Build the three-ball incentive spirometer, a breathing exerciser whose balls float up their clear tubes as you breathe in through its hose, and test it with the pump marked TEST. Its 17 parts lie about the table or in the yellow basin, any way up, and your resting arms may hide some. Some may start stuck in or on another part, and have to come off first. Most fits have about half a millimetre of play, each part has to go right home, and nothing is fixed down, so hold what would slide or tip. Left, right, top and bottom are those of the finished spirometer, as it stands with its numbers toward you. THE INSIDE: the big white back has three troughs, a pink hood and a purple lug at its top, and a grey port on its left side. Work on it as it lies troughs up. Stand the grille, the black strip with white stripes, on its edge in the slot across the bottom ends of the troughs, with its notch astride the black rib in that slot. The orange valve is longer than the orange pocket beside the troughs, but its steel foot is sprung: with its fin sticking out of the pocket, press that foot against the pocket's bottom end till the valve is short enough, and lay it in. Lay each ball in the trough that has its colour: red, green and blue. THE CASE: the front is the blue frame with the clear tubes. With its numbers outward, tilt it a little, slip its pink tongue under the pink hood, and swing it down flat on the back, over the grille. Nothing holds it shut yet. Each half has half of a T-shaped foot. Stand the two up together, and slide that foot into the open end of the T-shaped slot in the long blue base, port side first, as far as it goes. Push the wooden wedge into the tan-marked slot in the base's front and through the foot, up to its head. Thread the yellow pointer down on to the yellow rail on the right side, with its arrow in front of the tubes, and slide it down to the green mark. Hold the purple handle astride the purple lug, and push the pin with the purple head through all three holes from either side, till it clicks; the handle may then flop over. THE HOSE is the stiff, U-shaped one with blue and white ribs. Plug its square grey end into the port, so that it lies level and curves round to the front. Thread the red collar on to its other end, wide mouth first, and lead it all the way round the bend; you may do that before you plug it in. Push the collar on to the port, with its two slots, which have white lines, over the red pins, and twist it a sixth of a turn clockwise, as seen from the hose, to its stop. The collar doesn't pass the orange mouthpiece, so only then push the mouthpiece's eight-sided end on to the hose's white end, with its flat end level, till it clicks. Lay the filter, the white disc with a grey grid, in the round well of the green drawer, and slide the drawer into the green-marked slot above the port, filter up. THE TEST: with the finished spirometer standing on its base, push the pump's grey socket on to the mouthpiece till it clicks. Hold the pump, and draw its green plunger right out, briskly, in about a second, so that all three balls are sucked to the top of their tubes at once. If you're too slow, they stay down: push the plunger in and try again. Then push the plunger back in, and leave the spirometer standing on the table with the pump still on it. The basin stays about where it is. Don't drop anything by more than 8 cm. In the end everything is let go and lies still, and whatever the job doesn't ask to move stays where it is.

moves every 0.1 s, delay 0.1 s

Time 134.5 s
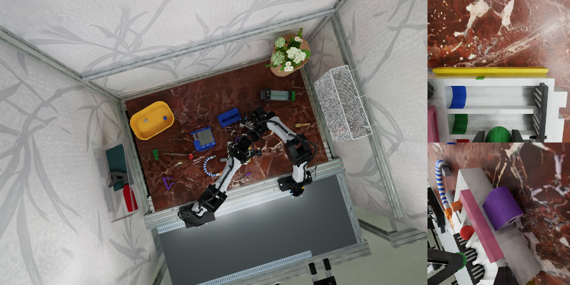C587 R547833263447565445546576545000 L542829248527596498507496400020

R500502502 L499511498
R500502502 L499510498
R500502502 L499512498500499501500
R500502502 L498514497
R500502502 L498511497
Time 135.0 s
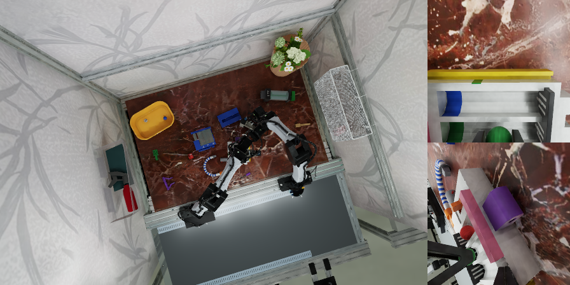C587 R547833263447565445546576545000 L542832248526596497507495400020

R500502502 L498508498
R500502502 L498505499
R500502502 L498505499
R500502502 L498505499
R500502502 L498505499
R500502502 L499504500
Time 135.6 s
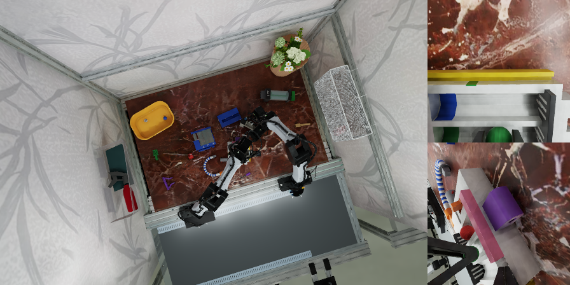C587 R547833263447565445546576545000 L542834248526597497507495400020

R500502502 L499502500
R500502502
R500502502
R500502502
R500502502
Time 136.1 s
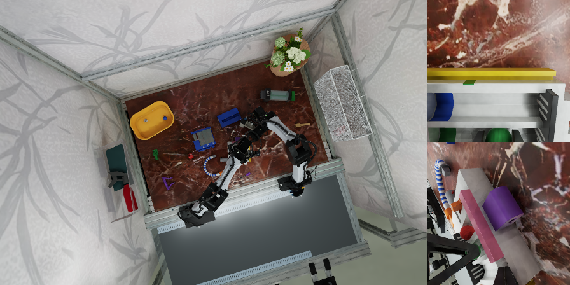C587 R547833263447565445546576545000 L541835247525597497508495400020

R500502502
R500502502
R500502502 L501500501501501500514
R500502502 L501500501501501500509
R500502502
R500502502 L501500498
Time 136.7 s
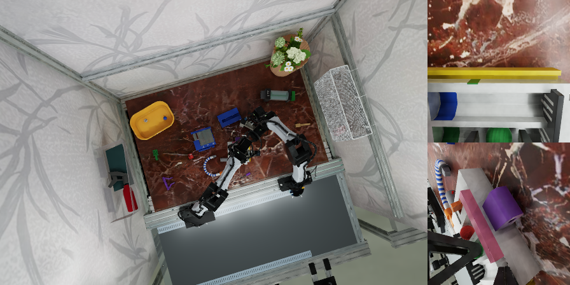C587 R547833263447565445546576545000 L541835248525597499508496400031

R500502502
R500502502
R500502502
R500502502
R500502502
R500502502 L500485499
R500502502 L499470500499500499500
R500502502 L490453505499495499506
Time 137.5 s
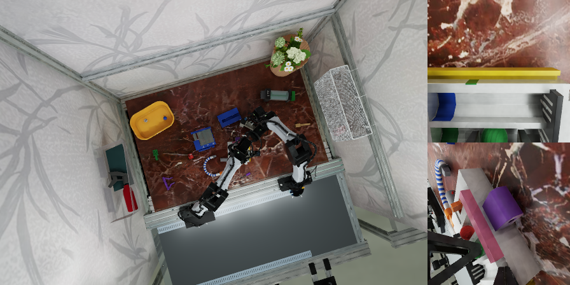C587 R547833263447565445546576545000 L541835248525597498508496400030

R500502502 L479439511501491498506
R500502502 L463434516501484498500
R500502502 L450432520501479498500
R500502502 L442437523500475498500
R500502502 L440444521499474498500
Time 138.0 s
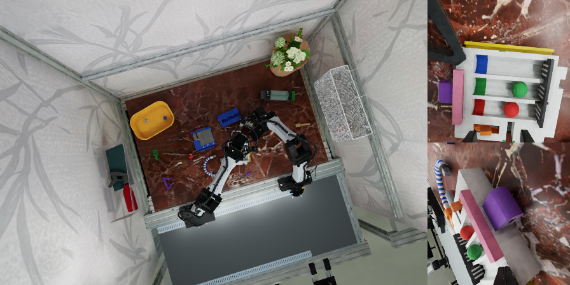C587 R547833263447565445546576545000 L533817253528596501520495402035

R500502502 L445454516499476499500
R500502502 L450460513499478499500
R500502502 L456463511500480499500
R500502502 L457465512500480498500
R500502502 L455466513501480498500
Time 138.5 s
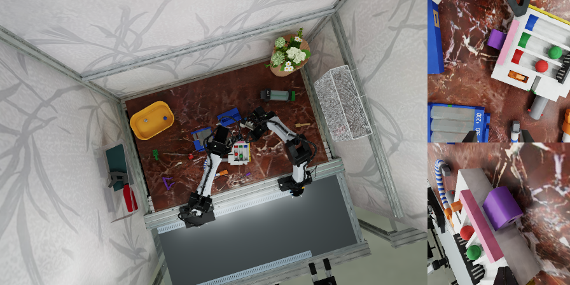C587 R547833263447565445546576545000 L514806261528596506546492411035

R500502502 L457468513501480498500
R500502502 L456471513501480498500
R500502502 L456473513501480498500
R500502502 L458478512501481499500
R500502502 L457483513500480499500
